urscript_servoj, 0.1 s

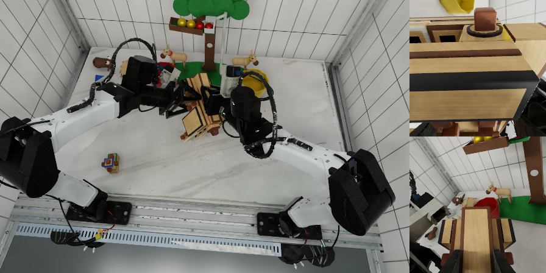R joints 42 79 45 22 5 26, 341 -19 252, 78 59 -20, 48 -77 -42, 31. L joints -26 83 59 -14 41 -51, 308 29 221, 23 -85 -48, -6 -50 86, 79. Camera -147 -41 847, 48 3 -88, 7 -100 1
servoj([0.7333, 1.3804, 0.7923, 0.3875, 0.0818, 0.4532]) # right
rq_move(170) # right
servoj([-0.4506, 1.4553, 1.0343, -0.2462, 0.7141, -0.8892]) # left
rq_move(35) # left

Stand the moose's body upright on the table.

servoj([0.7344, 1.3753, 0.7799, 0.4151, 0.0733, 0.4531]) # right
rq_move(255) # right
servoj([-0.4465, 1.4587, 1.0380, -0.2682, 0.7189, -0.8862]) # left
rq_move(38) # left
